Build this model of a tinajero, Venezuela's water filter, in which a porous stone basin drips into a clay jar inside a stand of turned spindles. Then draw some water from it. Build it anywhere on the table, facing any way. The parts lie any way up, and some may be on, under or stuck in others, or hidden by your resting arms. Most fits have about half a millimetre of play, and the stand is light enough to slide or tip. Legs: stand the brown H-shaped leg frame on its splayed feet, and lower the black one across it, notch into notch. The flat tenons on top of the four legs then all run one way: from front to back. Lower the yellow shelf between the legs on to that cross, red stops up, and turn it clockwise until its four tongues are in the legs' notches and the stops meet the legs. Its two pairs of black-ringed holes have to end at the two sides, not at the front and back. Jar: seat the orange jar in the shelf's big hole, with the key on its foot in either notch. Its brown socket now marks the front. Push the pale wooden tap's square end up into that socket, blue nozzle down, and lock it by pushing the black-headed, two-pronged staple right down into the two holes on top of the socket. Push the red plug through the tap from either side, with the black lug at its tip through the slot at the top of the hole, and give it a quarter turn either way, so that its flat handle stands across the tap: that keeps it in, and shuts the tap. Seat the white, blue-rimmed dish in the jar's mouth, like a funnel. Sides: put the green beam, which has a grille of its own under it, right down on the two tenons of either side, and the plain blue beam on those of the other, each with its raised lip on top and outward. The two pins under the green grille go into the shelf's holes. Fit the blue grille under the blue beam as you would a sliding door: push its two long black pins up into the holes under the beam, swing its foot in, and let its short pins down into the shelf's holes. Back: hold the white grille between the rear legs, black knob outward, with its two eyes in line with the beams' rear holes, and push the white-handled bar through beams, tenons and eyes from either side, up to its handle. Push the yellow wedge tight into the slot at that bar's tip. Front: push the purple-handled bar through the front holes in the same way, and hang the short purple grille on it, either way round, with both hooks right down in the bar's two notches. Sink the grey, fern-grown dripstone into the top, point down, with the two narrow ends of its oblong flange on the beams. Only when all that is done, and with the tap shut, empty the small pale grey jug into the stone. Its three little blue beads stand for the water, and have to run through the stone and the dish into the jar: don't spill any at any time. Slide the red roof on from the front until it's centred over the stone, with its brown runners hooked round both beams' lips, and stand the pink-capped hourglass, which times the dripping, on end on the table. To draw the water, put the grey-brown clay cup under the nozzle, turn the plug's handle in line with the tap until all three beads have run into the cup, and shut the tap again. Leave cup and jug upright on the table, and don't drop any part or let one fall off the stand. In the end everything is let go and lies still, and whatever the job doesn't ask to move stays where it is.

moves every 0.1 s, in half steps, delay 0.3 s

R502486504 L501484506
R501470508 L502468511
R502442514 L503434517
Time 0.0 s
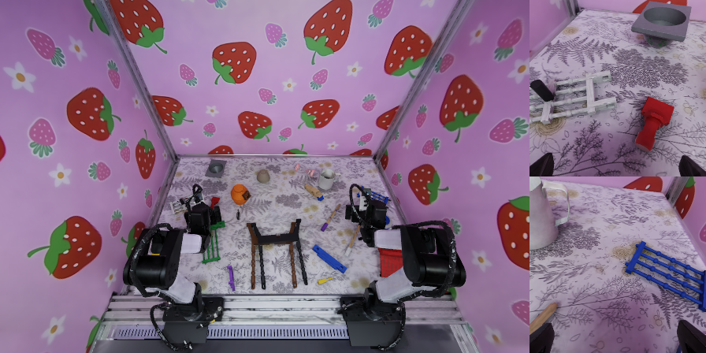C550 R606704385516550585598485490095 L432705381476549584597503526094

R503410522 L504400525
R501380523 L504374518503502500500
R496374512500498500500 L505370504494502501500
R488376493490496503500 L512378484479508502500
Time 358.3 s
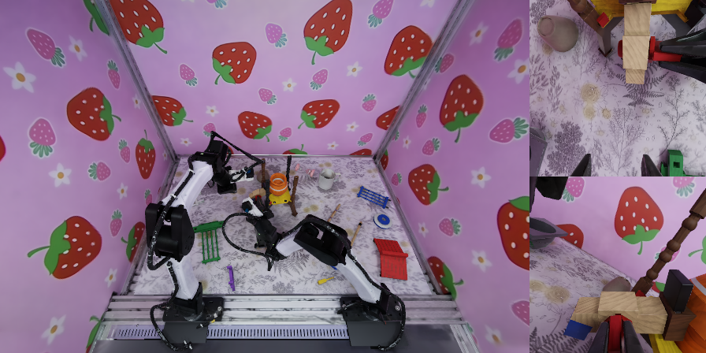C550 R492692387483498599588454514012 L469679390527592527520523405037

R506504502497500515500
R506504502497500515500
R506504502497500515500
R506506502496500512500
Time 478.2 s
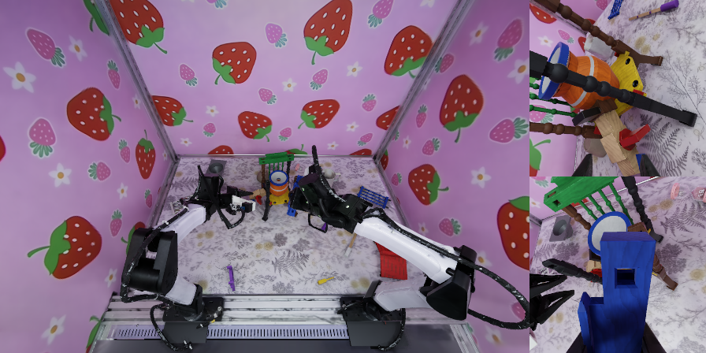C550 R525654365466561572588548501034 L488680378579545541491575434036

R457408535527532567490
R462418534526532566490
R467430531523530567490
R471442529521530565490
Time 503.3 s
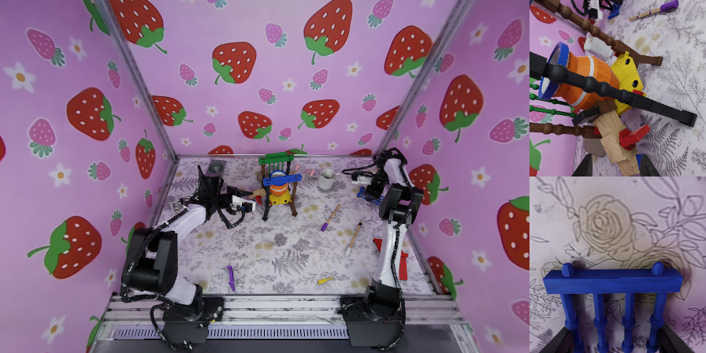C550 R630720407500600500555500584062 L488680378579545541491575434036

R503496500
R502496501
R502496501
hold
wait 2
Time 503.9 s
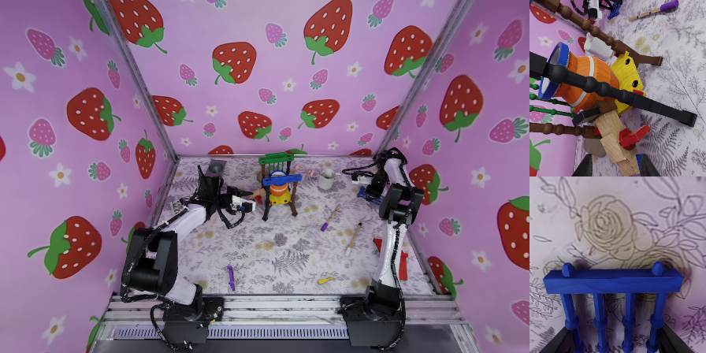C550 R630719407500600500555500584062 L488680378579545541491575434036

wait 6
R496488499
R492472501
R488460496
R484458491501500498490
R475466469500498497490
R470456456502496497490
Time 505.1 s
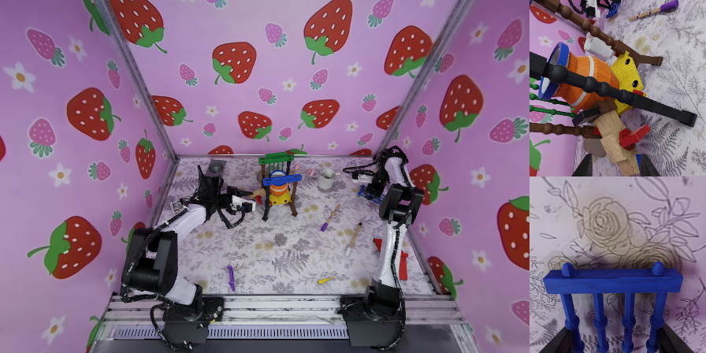C550 R630715408501600502554498584062 L488680378579545541491575434036

R466446448508494493490
R466446452514492491490
R475460467514494491490
R468480469513494492490
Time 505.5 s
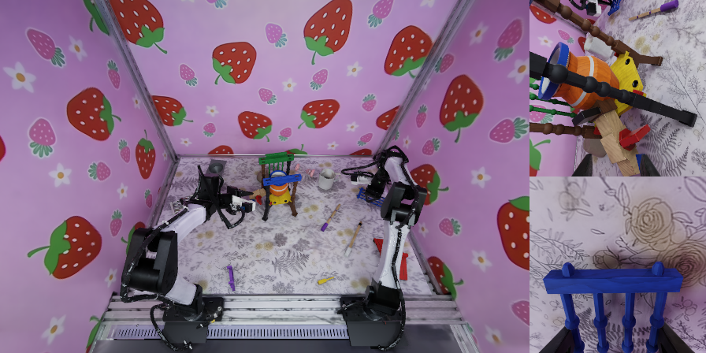C550 R625713399499600496553504585062 L488680378579545541491575434036

R465496470510492493490
R459504458508492493490
R474496478509494494490
R476496495511496496490
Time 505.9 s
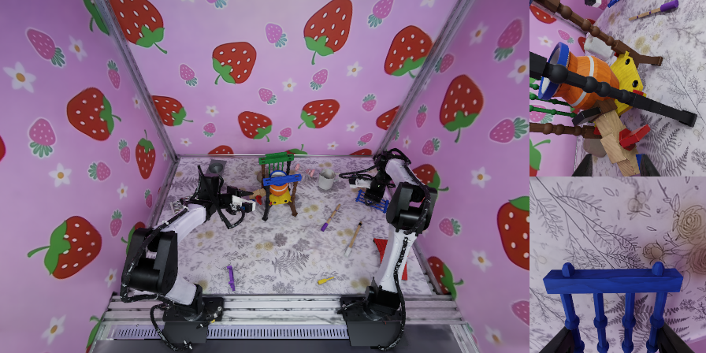C550 R619709391500600499550501587062 L488680378579545541491575434036

R478500503510496497490
R474508495504496498490
R470506493503494500490
R478502496
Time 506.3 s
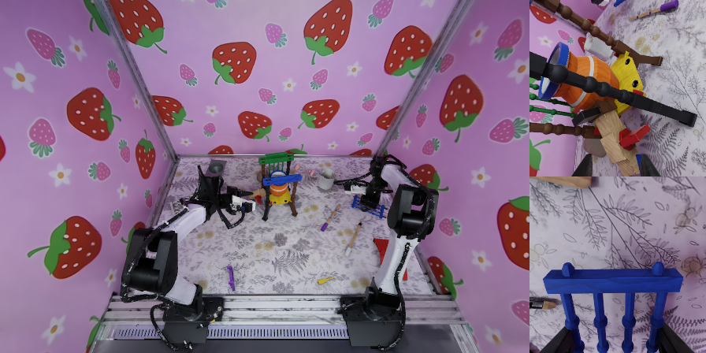C550 R614710387501600500546500589062 L488680378579545541491575434036

R484502498
R489502502506500499490
R490504503504500501490
R490506503
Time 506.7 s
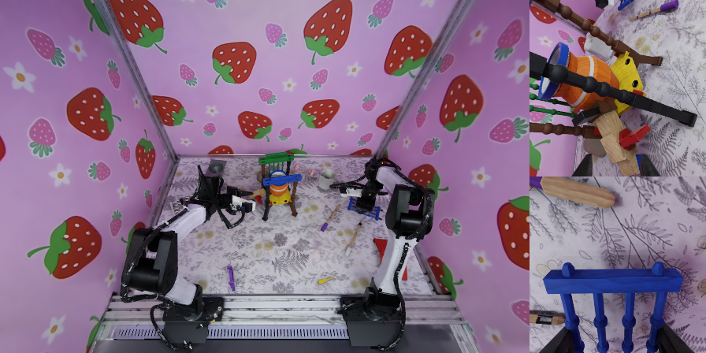C550 R610713386501600498543501590062 L488680378579545541491575434036

R489512502502498501490
R488510499
R490508497
R492508497
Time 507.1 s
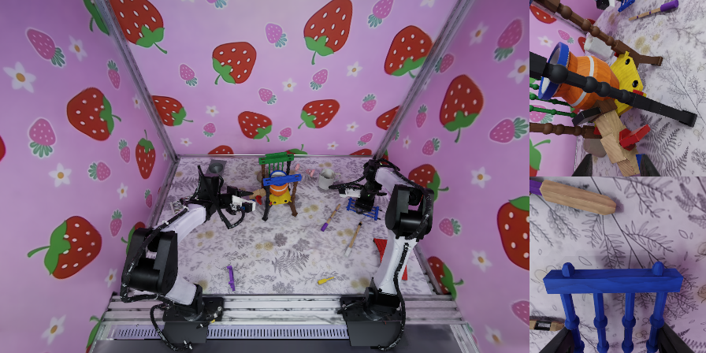C550 R609713386501600500542500591062 L488680378579545541491575434036

R494508495
R494508495
R494508495
R495506496
R496504499
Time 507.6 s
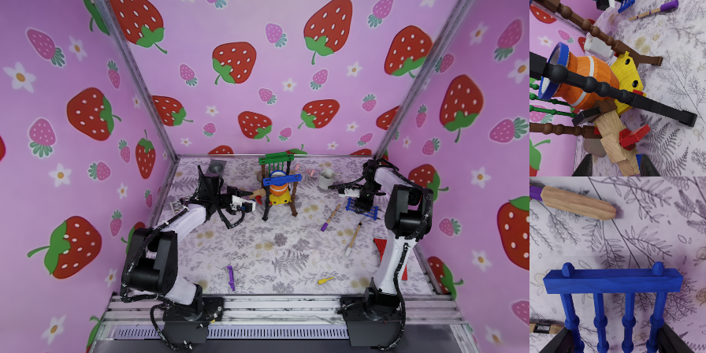C550 R609714386501600500542500591062 L488680378579545541491575434036

hold
hold
hold
hold
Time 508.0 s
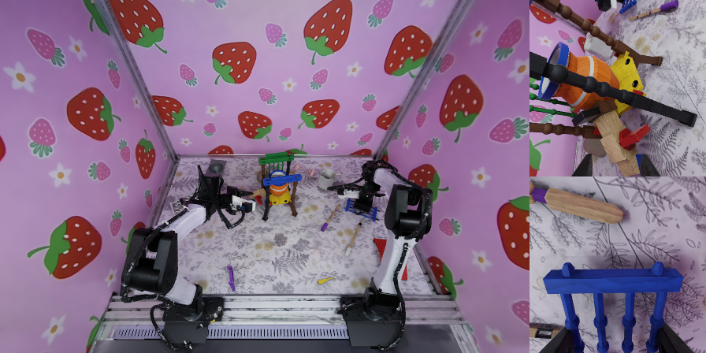C550 R608715386500600500541500591062 L488680378579545541491575434036

R501506498
R501512498
R500512500
R500514503
R502516504
R502518501
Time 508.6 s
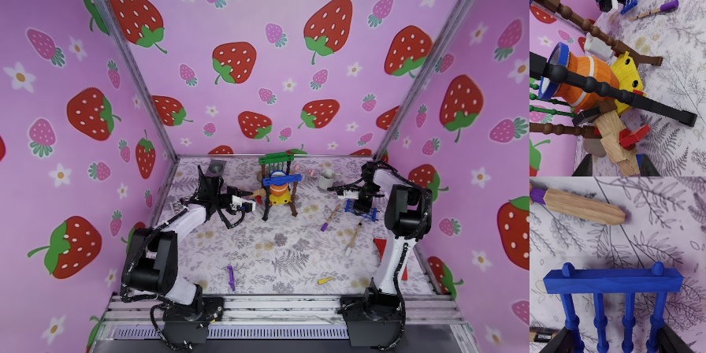C550 R608716386500600500541500591062 L488680378579545541491575434036

R501522498497502500490
R501526498
R501524498
R502524497
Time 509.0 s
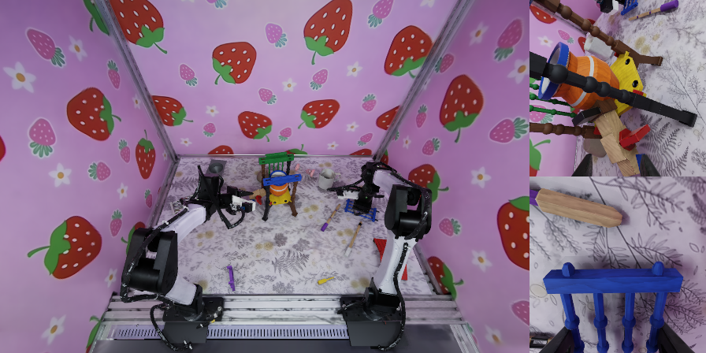C550 R608717386500600501541499591062 L488680378579545541491575434036

R502522497
R501522496
R501522496
R502520494
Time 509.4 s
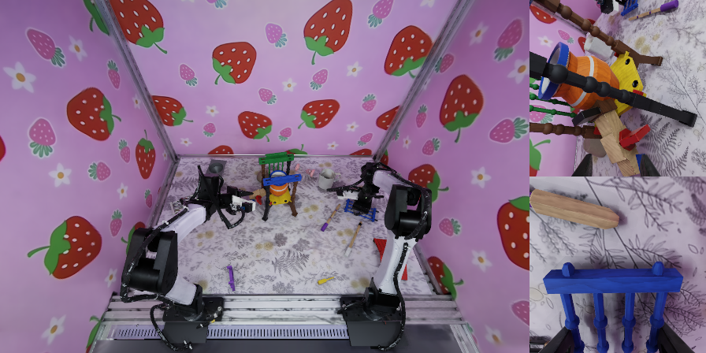C550 R608717387501600502542498591062 L488680378579545541491575434036

R501516496
R502508497
hold
hold
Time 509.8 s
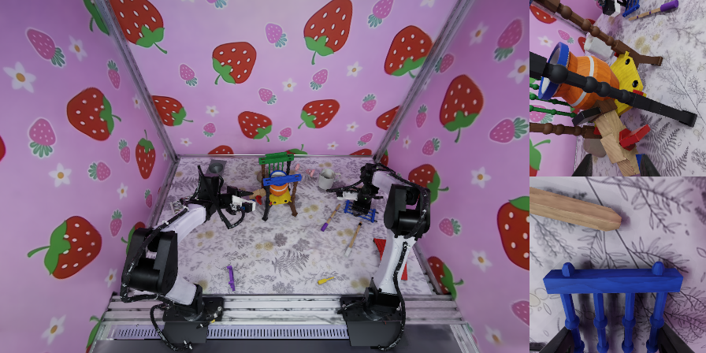C550 R608719386500600500542500591062 L488680378579545541491575434036

hold
R500500500
R500500500500500500523
R500500500500500500523
R500500500500500500521
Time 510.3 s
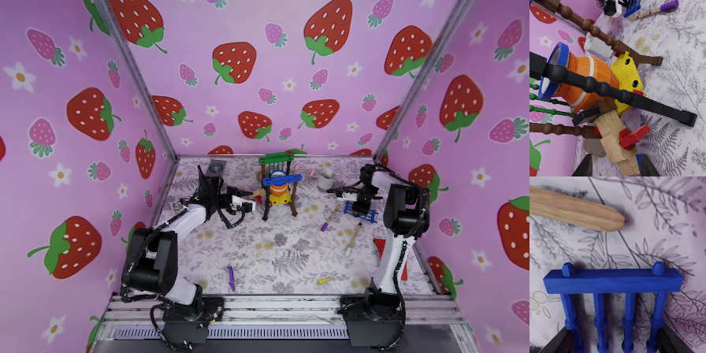C550 R608720386500600499542500591062 L488680378579545541491575434036

hold
hold
hold
hold
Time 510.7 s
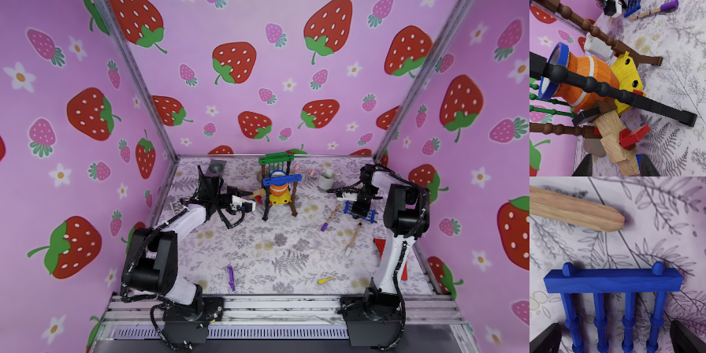C550 R608720386500600499542500591084 L488680378579545541491575434036

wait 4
R500482500
R500466500
R496442499
R493420502503504500500
R487406498503516500500
R478398489503528500500
R473400483503540500500
R473406480501548498500
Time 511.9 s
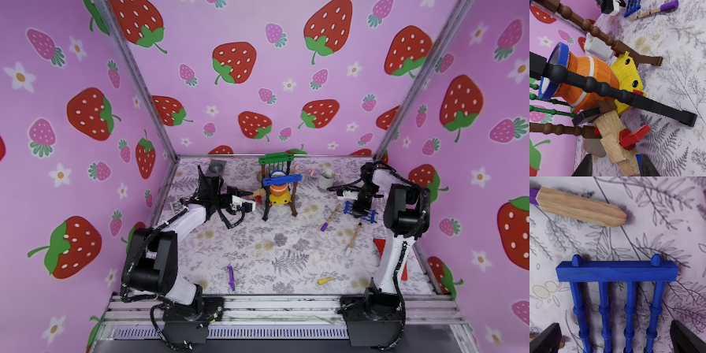C550 R608715386500600497544503590084 L488680378579545541491575434036

R477418478501552498500
R481426479501556498500
R484430478501556498500
R486432482502558497500
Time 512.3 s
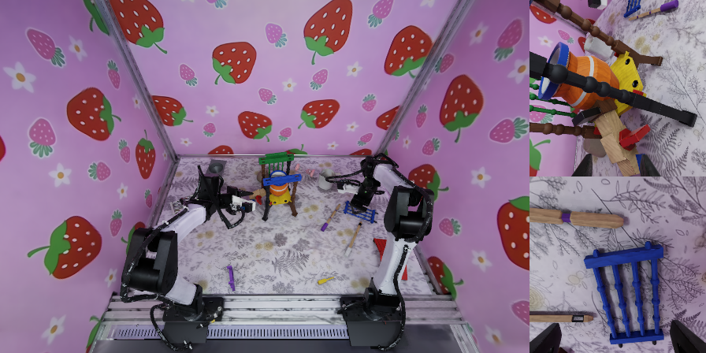C550 R604705383499600496561504579084 L488680378579545541491575434036

R486434485504558498500
R486436485505558496500
R488440486505556496500
R488440486505556496500
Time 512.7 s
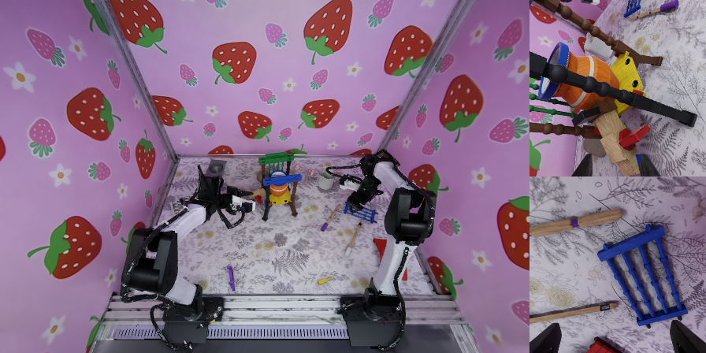C550 R602701380499600493580505559084 L488680378579545541491575434036

R491442488506556495500
R491444488508558496500
R492446491508558496500
R493448492508556496500
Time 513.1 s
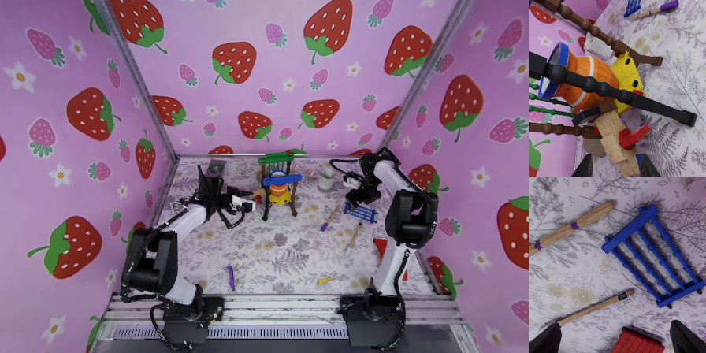C550 R600697377499600491593504535084 L488680378579545541491575434036

R495452494506556495500
R495454494506556495500
R495454496509556494500
R498454496509556494500
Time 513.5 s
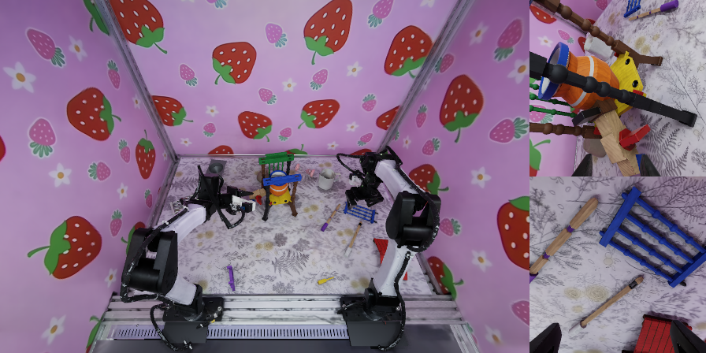C550 R599695375498600490600502509084 L488680378579545541491575434036

R500454497509556494500
R501458498508558493500
R504460498508558493500
R506460502509558494500
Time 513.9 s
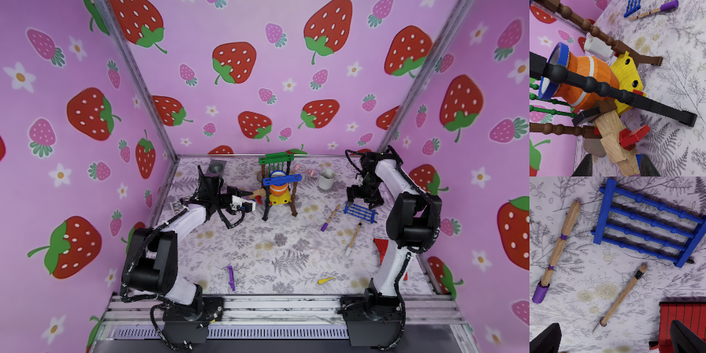C550 R599693374498599490598500481084 L488680378579545541491575434036

R508462503510558493500
R508462503510558493500
R509464504510558493500
R511466506510558493500
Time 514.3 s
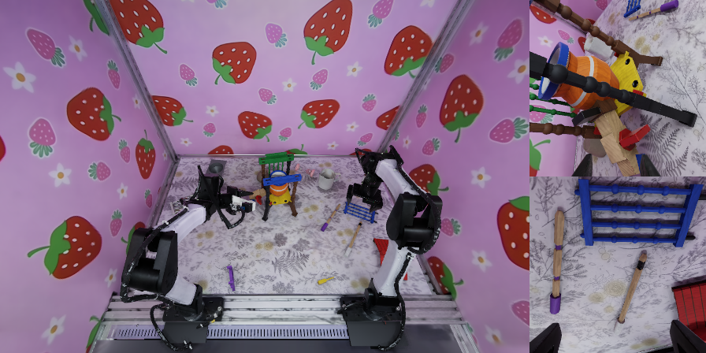C550 R598693374497599489590497456084 L488680378579545541491575434036

R512468507510558493500
R516470509510558493500
R519472511512558491500
R521474513512558491500
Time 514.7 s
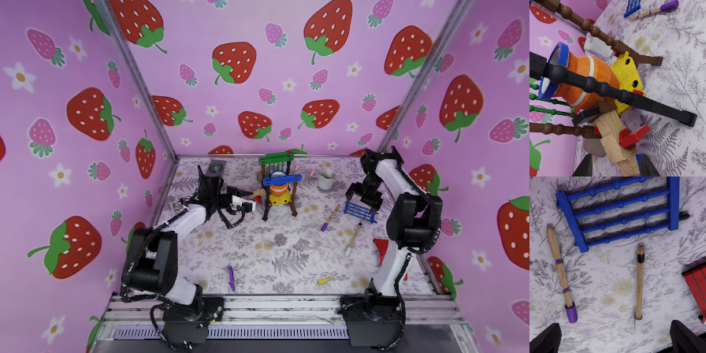C550 R598693374497599489574495433084 L488680378579545541491575434036

R521478515512558491500
R523482517512558491500
R526486519510558490500
R526490519509558492500
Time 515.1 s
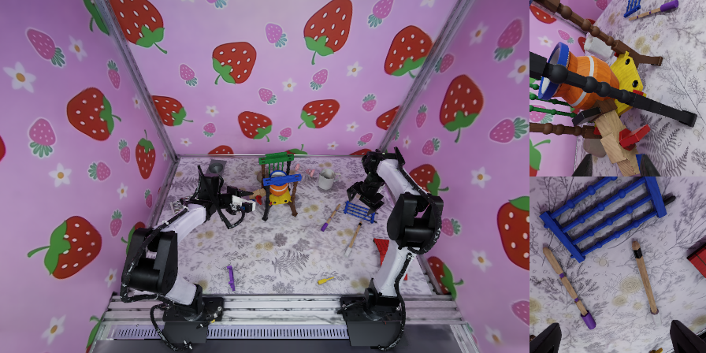C550 R599693374496599490554494416084 L488680378579545541491575434036

R529496521509558492500
R531502523509560492500
R531510525509560492500
R531516525506558492500
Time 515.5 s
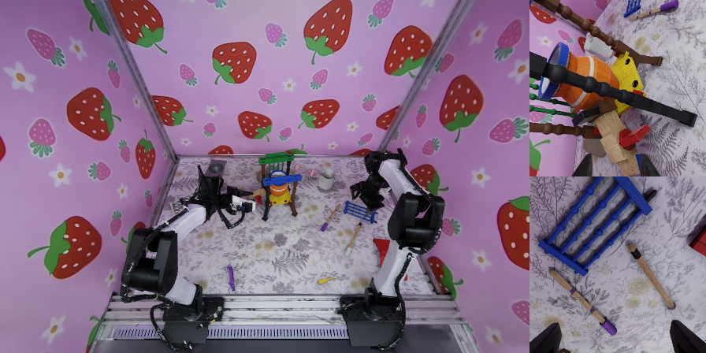C550 R601693376496600493529494404084 L488680378579545541491575434036

R534524525505558494500
R538528523505558494500
R541532522505558494500
R541536522505556494500
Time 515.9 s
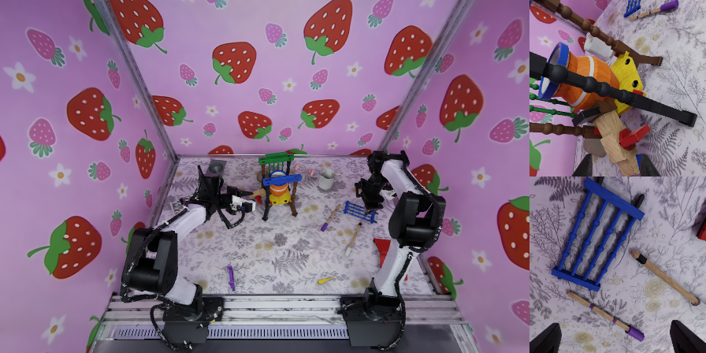C550 R604695379497600496501496400084 L488680378579545541491575434036

R531528515505540494500
R529528514505532494500
R526526512505528494500
R528526513504524495500
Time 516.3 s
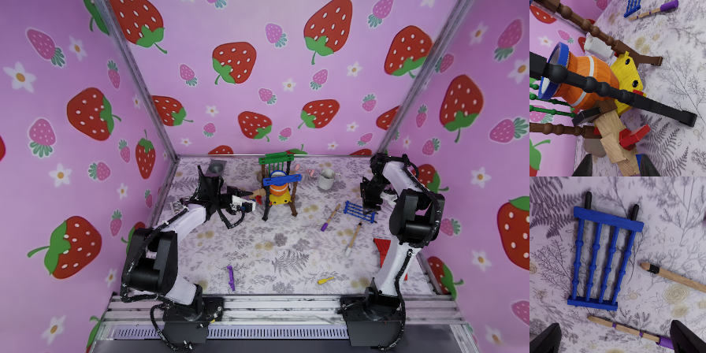C550 R609701382497600498475497403084 L488680378579545541491575434036

R526524509502520494500
R522520507502514494500
R518518503502510494500
R519518501502508494500
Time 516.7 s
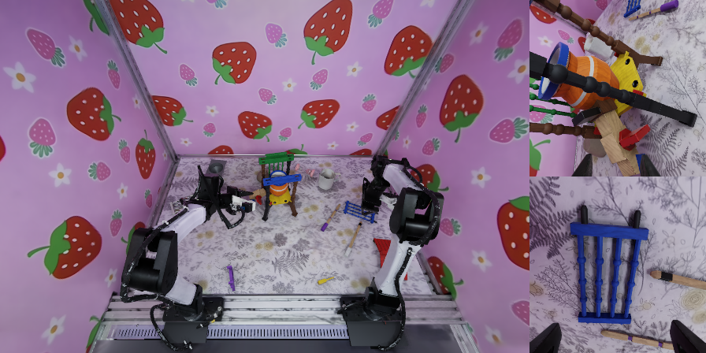C550 R611705383497600499464498407084 L488680378579545541491575434036

R520518500499508494500
R520518500499508494500
R519516501499506494500
R516510499501504496500
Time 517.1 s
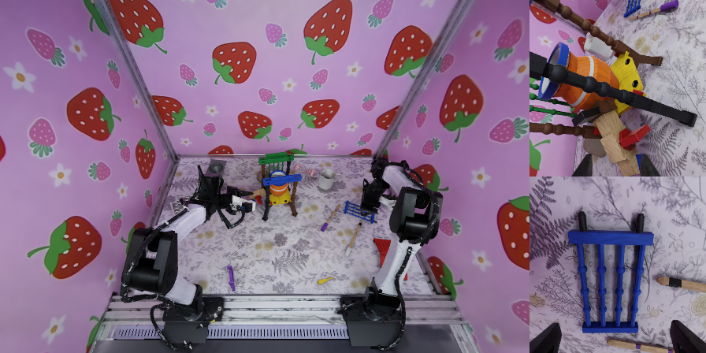C550 R612707383497600500461499408084 L488680378579545541491575434036

R516504499501502496500
R514502498499502494500
R514500498499502494500
R514500498499502494500
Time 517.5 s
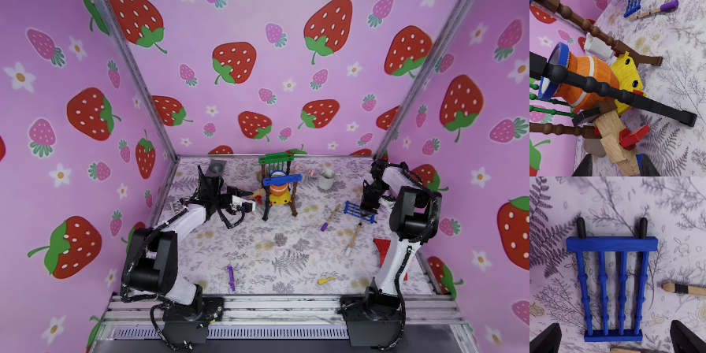C550 R612709383497600500459499409084 L488680378579545541491575434036

R514500498
R511500498
R508500499
R506500499
hold
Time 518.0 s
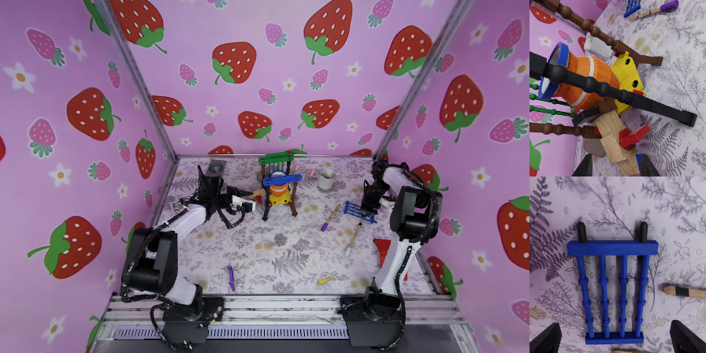C550 R613709383498600500458499409084 L488680378579545541491575434036

hold
hold
hold
R499510502500500500495
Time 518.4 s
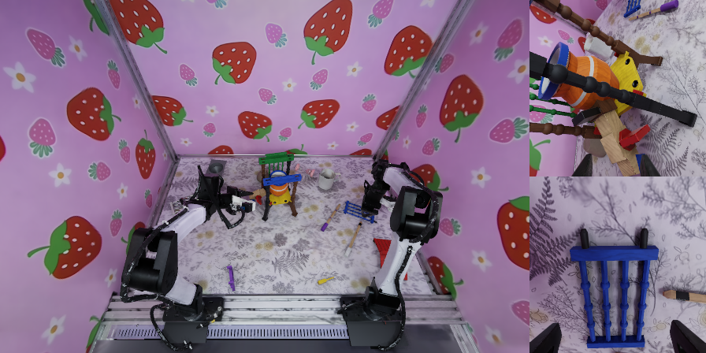C550 R614710383499600500458499409084 L488680378579545541491575434036

R500520500500500500495
R498530499
R498536499
R499524502
R499520504
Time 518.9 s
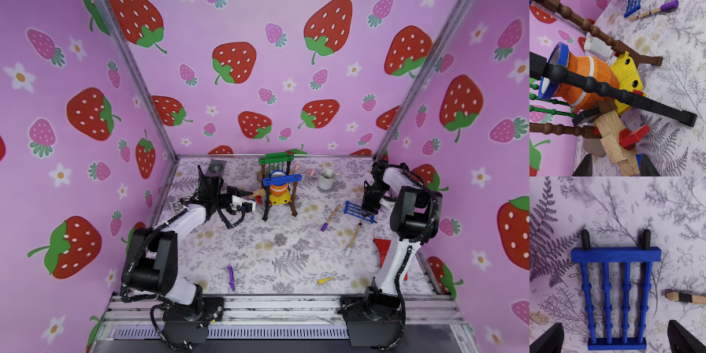C550 R614711383500600499458499409080 L488680378579545541491575434036

R499518504
R499520502
R500522500
R500522500
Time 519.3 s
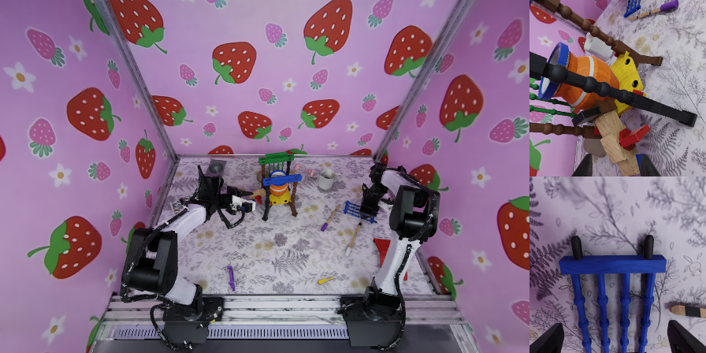C550 R614715383500600500458499409080 L488680378579545541491575434036

R499522502
R499518502
R499512502
R499506502
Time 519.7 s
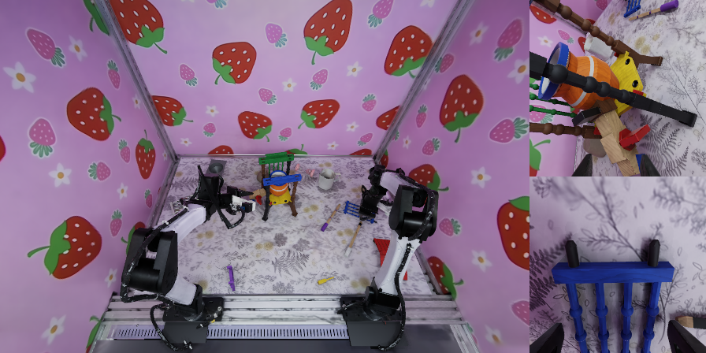C550 R614718383500600499458499409080 L488680378579545541491575434036

hold
R498504499
R497502498
R497502498
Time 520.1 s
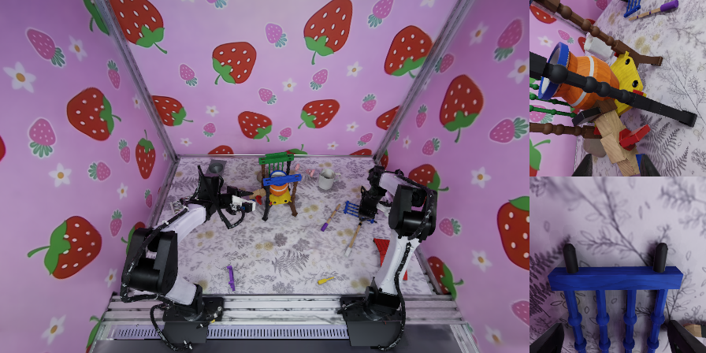C550 R614719384500600500458500409079 L488680378579545541491575434036

hold
R498500499500500500460
R498500499500498500460
R498500499500498500460
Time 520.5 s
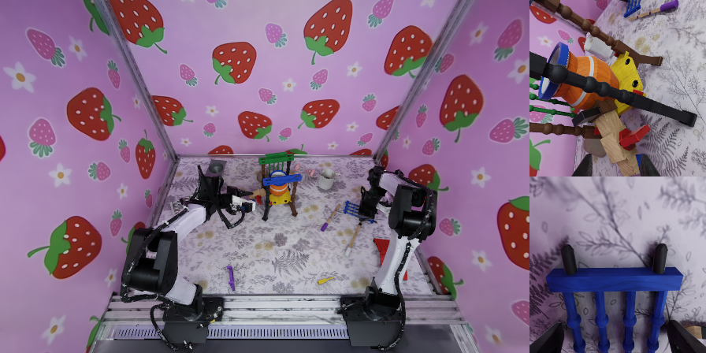C550 R614720383500600500458500409079 L488680378579545541491575434036

R500500500502498501460
R500500500502500501460
hold
hold
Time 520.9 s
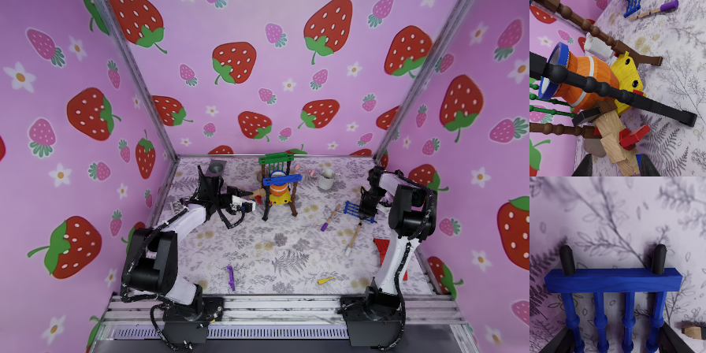C550 R614720383500600500458500409062 L488680378579545541491575434036

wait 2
R492484501
R486468502500498500490
R480448500
R478428499
R471402489502494497490
R469382485506488495490
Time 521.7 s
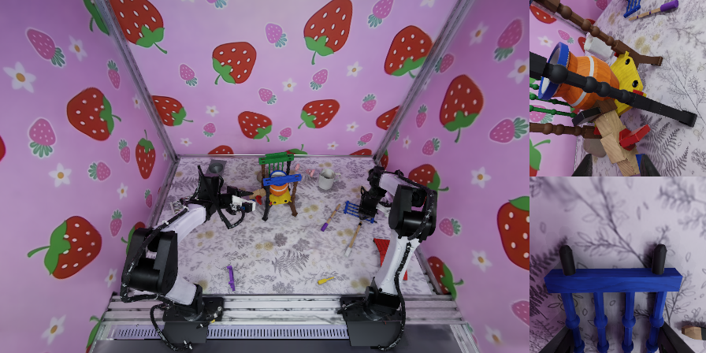C550 R614720383500600499458499409062 L488680378579545541491575434036

R460368470510478490490
R455368460511466486490
R451384452510458483490
R452402444507452480490
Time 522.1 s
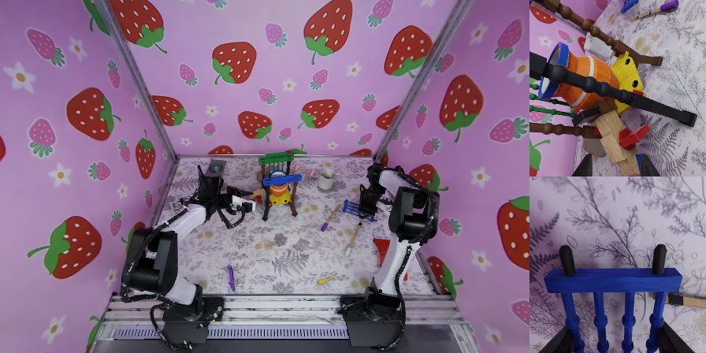C550 R609708380500600500462500408062 L488680378579545541491575434036

R459422448507450478490
R464430454508450476490
R470436460511450476490
R470438466513450475490
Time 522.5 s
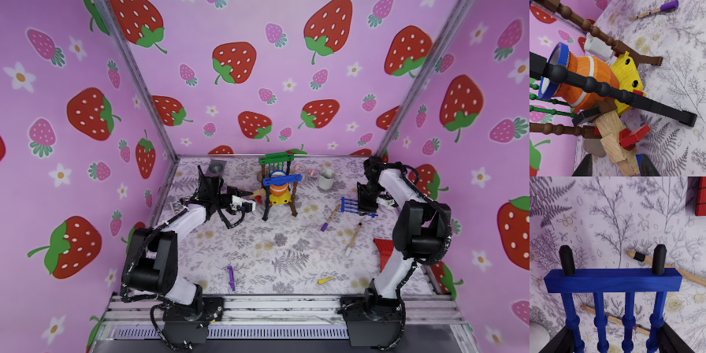C550 R600694374507600507483508402062 L488680378579545541491575434036

R474442471516450475490
R476446475516450475490
R477450481519452474490
R477452488521452475490
